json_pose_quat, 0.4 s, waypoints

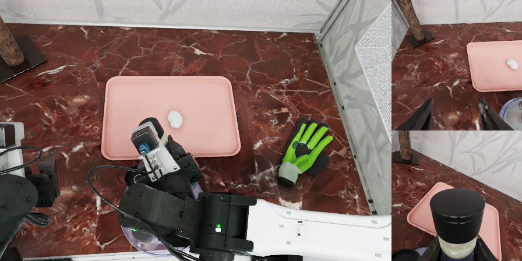R 216 4 217, 90 19 -38, 32 -90 31, 37. L 196 225 219, 86 -3 -52, -3 -100 0, 56. Camera 7 -1 711, 43 -11 -89, -6 -99 10
{"right": {"position": [0.216, 0.004, 0.217], "rotation": [0.037, 0.801, 0.224, 0.554], "gripper": 0.037}, "left": {"position": [0.196, 0.225, 0.219], "rotation": [0.009, 0.870, -0.014, 0.492], "gripper": 0.056}}

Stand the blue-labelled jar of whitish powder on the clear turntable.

{"right": {"position": [0.166, 0.001, 0.252], "rotation": [-0.028, 0.766, 0.182, 0.615], "gripper": 0.000}}
